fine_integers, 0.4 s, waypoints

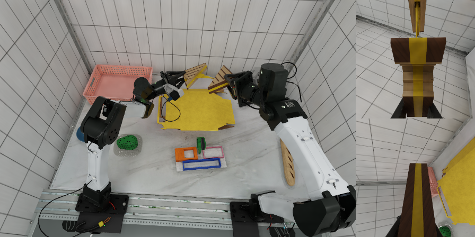R 369 -153 353, 78 51 -36, -20 -35 -92, 28. L 465 1 277, 38 -88 28, -17 -36 -92, 28. Camera -145 0 856, 56 3 -83, 5 -100 1
36858,-15251,35336,-18608,7912,-7643,2806,46523,142,27661,-6403,17248,-24433,2788

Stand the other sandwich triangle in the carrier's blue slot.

35501,-20052,37330,-18775,8253,-8391,0,49658,4288,24092,-7409,17309,-24285,0
